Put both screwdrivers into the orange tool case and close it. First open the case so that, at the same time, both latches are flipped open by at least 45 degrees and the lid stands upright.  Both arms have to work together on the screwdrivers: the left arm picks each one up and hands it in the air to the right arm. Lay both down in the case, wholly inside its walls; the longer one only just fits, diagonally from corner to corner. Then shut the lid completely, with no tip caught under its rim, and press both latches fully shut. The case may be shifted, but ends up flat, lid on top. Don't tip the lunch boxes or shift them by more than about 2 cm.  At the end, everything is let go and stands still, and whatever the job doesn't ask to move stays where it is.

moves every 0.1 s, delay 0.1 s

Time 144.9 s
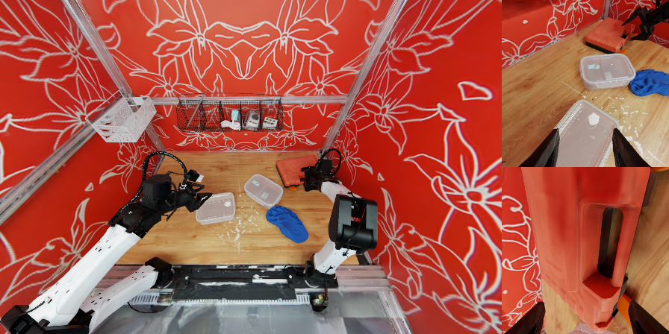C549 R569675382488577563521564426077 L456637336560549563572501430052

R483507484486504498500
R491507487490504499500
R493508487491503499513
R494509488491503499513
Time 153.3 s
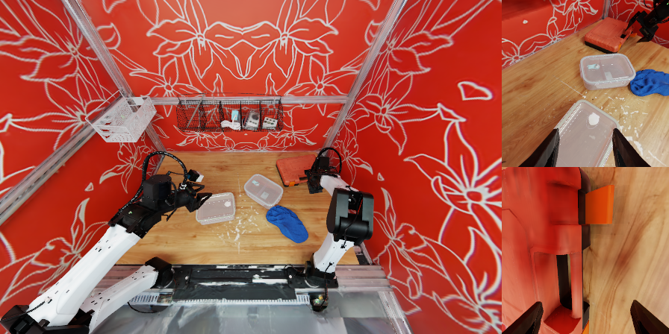C549 R586682381514587548519545413083 L456637336560549563572501430052

R539478522509504487500
R534478520509504489500
R529478520509504490500
R523477519509503492500
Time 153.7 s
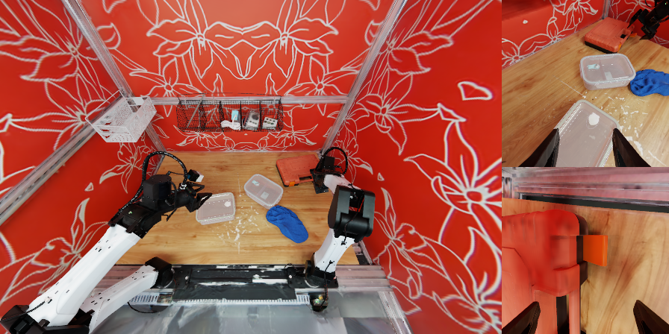C549 R594683382523585548519544412086 L456637336560549563572501430052

R521477518509503493500
R520477518508502493500
R521477518508503493500
R520478518508503493500
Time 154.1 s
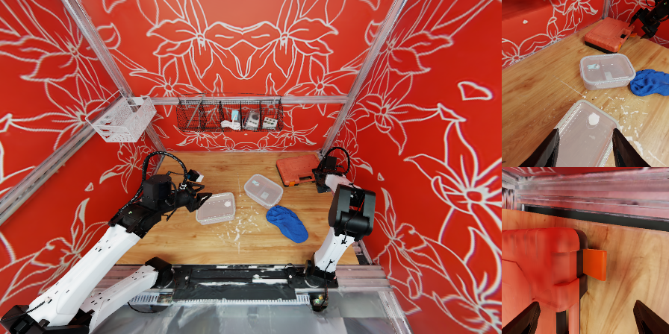C549 R598683383526584548520544412086 L456637336560549563572501430052

R520478517508503493500
R519478516508502494500
R517477516509502494500
R514477516509502495500
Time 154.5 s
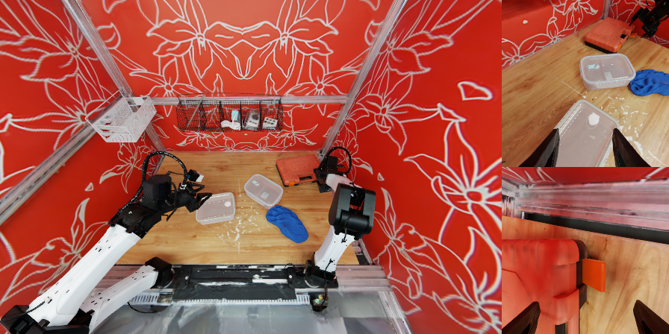C549 R600683384528583548520544412086 L456637336560549563572501430052

R511477516509502495500
R510478515508501496500
R510479515508501496500
R509479514508501496500
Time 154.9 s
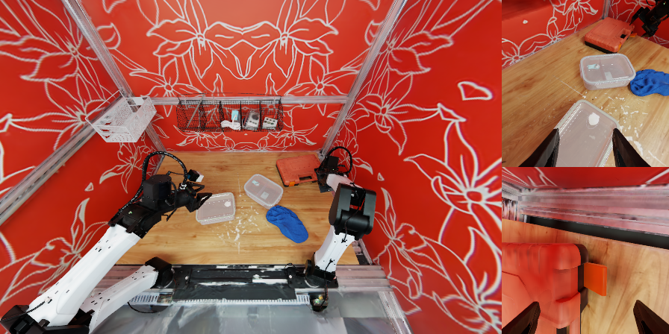C549 R601682384529582549520545413086 L456637336560549563572501430052

R508481513507501496500
R506485509505501497500
R504490505503501498500
R502494502
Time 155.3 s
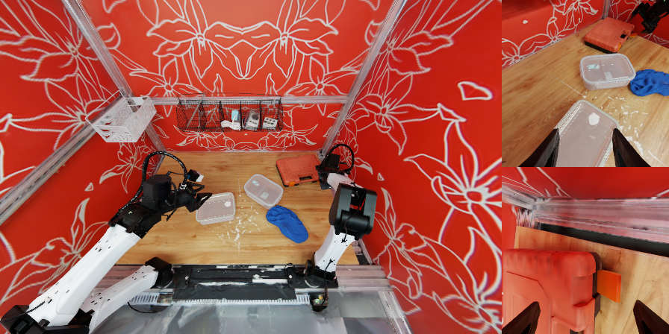C549 R603678388532578553521549415086 L456637336560549563572501430052

R500497500
R500498499
R499498499
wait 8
R499505501499499504505
R499511502498497507505
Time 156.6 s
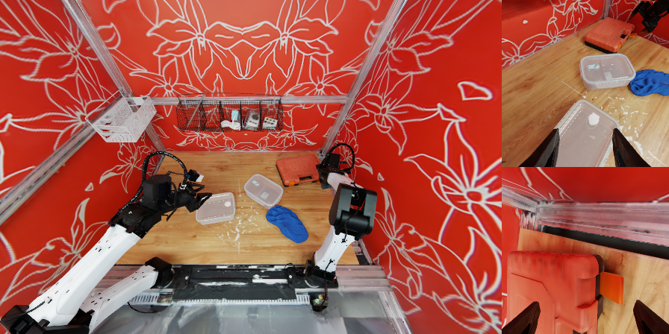C549 R603677388533578553521549415088 L456637336560549563572501430052

R499519503498496510505
R497528505497495513500
R495534503497495511500
R492535501498495509500
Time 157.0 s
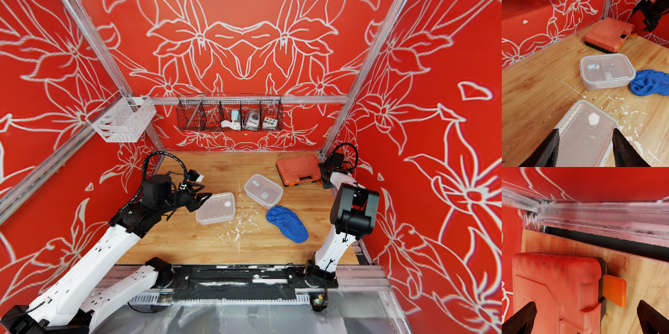C549 R605679389526580554518551416093 L456637336560549563572501430052

R492530500500496506500
R494529499501497505500
R495528499501497504495
R497526499502498504495
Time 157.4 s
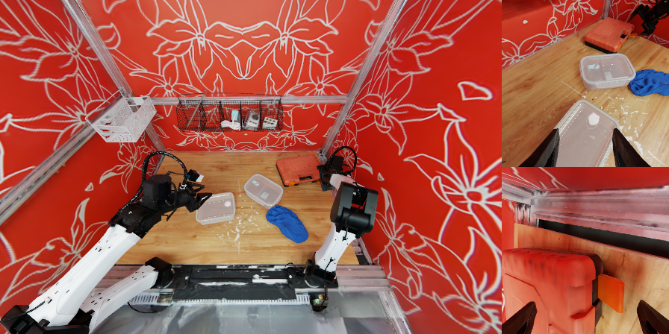C549 R604682388523580556518553417091 L456637336560549563572501430052

R497523500501498503500
R496521500500498503500
R496518501499498503500
R496519500498498503500
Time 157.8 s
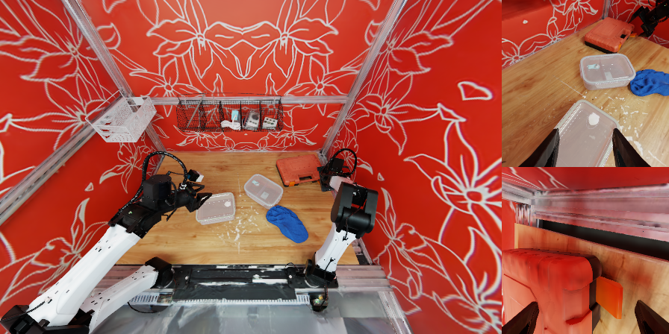C549 R604683389523578558518555419089 L456637336560549563572501430052

R495521499500498504495
R495521501502498504495
R495520501503498504490
R497516503504499503490
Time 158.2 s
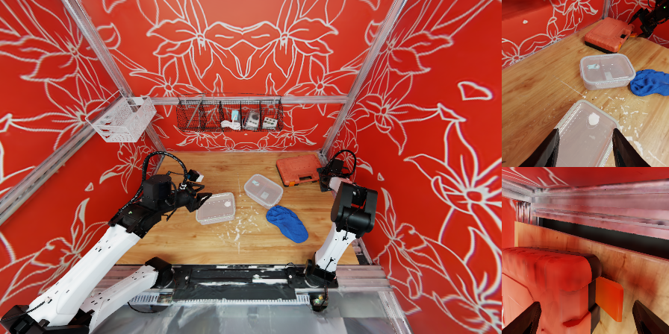C549 R603685388521577560518557420081 L456637336560549563572501430052

R497512504502499503490
R497510504500500503490
R497509505498500502490
R497506507497500502490
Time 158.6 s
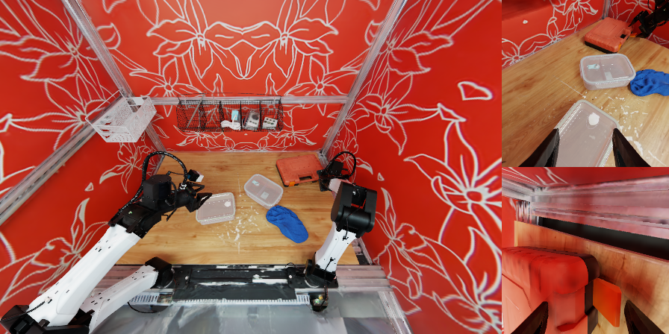C549 R604687388521577560518558420065 L456637336560549563572501430052

R497503509501499502490
R498502510505499503490
R497503510509499503490
R496504511512499504491
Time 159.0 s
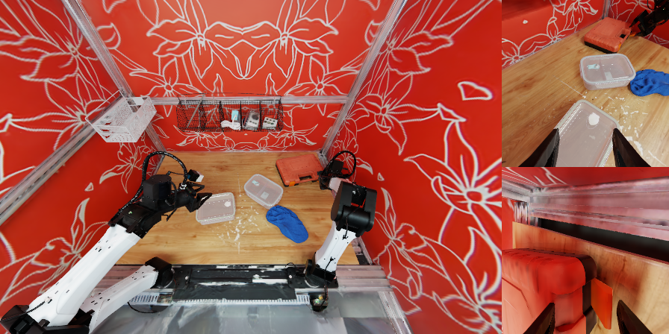C549 R604686390521576561518558421051 L456637336560549563572501430052

R494504510511499504490
R494505507507499504490
R494505504503499503490
R494506502502499503490
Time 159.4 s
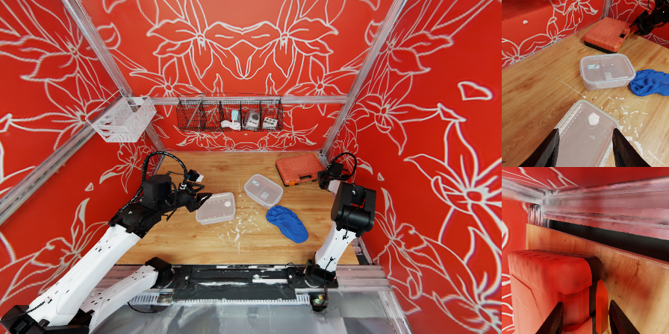C549 R604685391521571567517565426037 L456637336560549563572501430052

R494507501501499503490
R495509500500499503492
R495509499
R496510498498499502500
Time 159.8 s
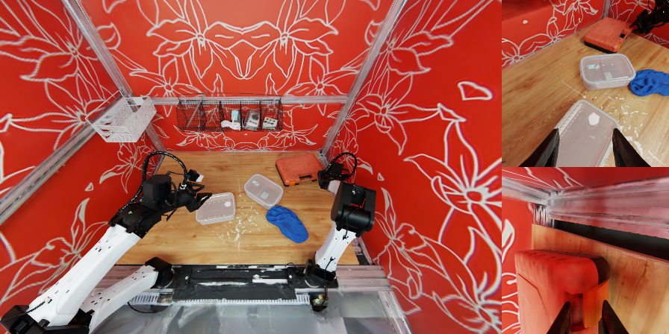C549 R604684392520569569517567428026 L456637336560549563572501430052

R496510497498499502500
R497510497498499502500
R497510497497499502500
R498510497497500501500
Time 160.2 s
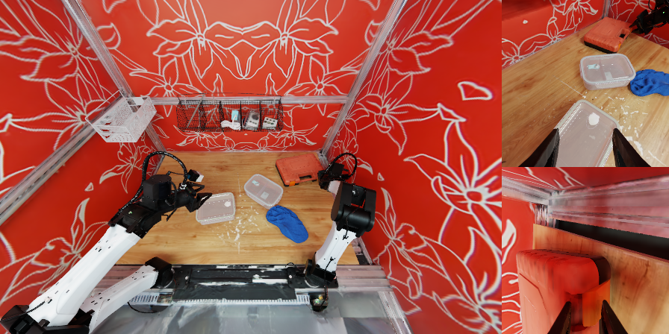C549 R604684392519569570516568429026 L456637336560549563572501430052

R499509496497500501500
R499509496496500501500
R499509496496500501500
R499509496496500501500
